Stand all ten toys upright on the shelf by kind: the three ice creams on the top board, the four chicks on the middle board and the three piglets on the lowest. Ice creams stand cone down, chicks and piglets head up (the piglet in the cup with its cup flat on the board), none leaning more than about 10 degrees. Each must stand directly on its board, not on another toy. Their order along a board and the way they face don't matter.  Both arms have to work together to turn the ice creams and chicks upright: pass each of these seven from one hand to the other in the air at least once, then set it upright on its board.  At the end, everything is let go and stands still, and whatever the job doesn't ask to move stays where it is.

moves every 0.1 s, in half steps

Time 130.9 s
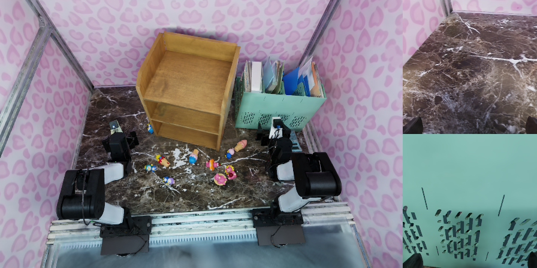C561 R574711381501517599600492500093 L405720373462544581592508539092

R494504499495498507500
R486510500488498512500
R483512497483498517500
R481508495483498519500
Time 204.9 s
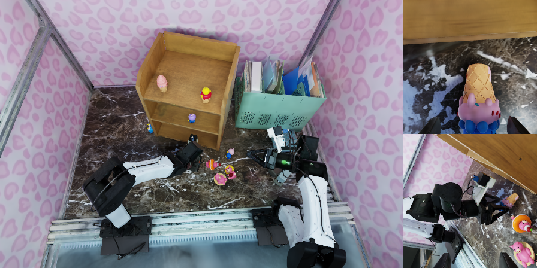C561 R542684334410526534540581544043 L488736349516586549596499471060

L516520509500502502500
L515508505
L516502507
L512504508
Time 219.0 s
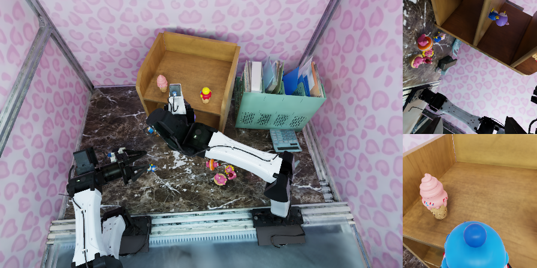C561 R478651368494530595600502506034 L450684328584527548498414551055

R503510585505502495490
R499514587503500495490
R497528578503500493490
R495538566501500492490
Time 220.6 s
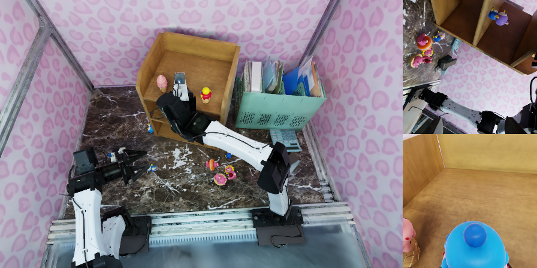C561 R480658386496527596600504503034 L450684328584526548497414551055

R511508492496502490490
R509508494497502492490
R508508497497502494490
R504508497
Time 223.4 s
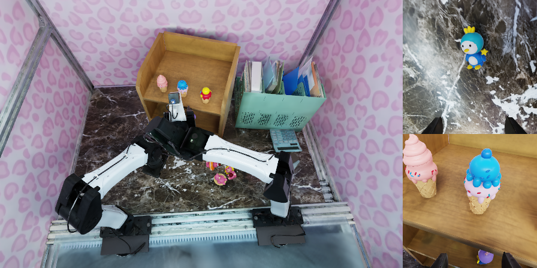C561 R480659362497534594599492506048 L451723333486598512533493594056

R543476401468476512500 L466518526527494552500
R564492412449466511500 L469498522520496533500
R589506407427452511500 L473488517513496518500
R601520393412442509500 L475486510506496511500
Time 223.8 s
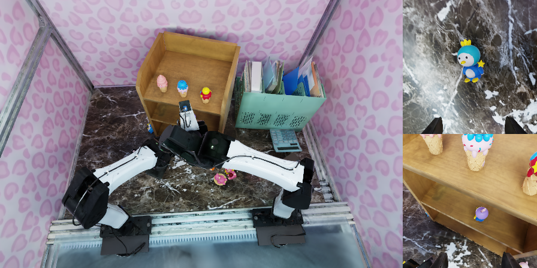C561 R489659348482557580597497525048 L450725334475595518534491593056

R600524387406444519500 L477488508506496509500
R591526380403448525500 L479488508506496509500
R568520403413458538500 L479488508506498509500
R548510425425468550500 L479488508506498509500
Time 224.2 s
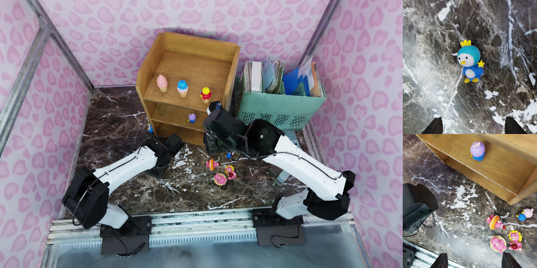C561 R508664337463583542591522535048 L450725334475595518534491594056

R534504451441476557500 L479488508506496509500
R523496470456482563500 L481488507506498509500
R523492480468486573500 L485490505504498510500
R524488486474488584500 L490490502503498506500
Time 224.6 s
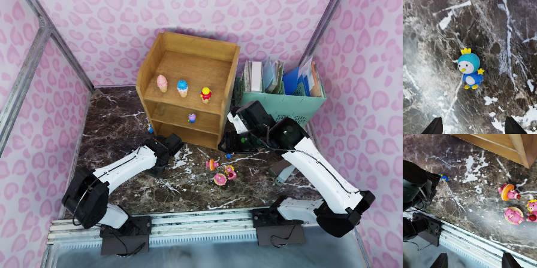C561 R520672334445582517583552519048 L448724335471594519534491594056

R539490491486496596500 L494492501
R550486495496500606500 L500494502
R560494497512510605500 L503496504
R565496501528514601500 L503498504
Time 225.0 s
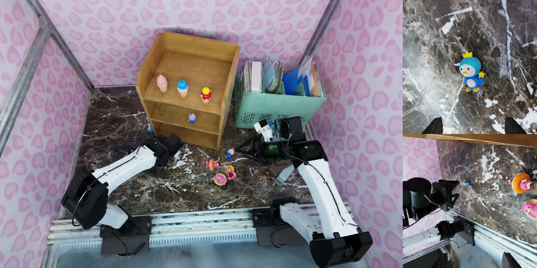C561 R535682334419554521554584494048 L447723335470593520533491594056

R551502503528516576500 L504500501
R538504506523516551500 L502500500
R513484504525502528500
R501472504527496516500
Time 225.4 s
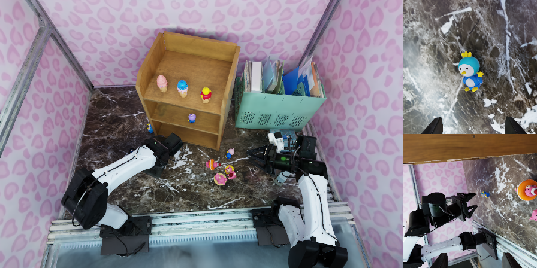C561 R543688334412534534531594487048 L447723335470593520533490594056

R495466505528492509500
R497470505527494505500
R496474503523494504500
R498476502521496504500
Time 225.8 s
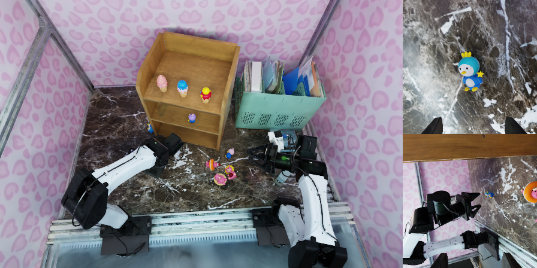C561 R542686334411530534529595491048 L447723335470593520533490594056

R498480502519496503500
R500486502514498502500
R500494502508498501500
hold
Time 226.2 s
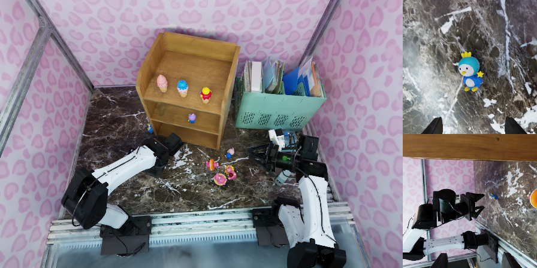C561 R542684334410527534528596499048 L447723335470593520533490594056

hold
hold
hold
L497516509500502500500
L493530519502504502500
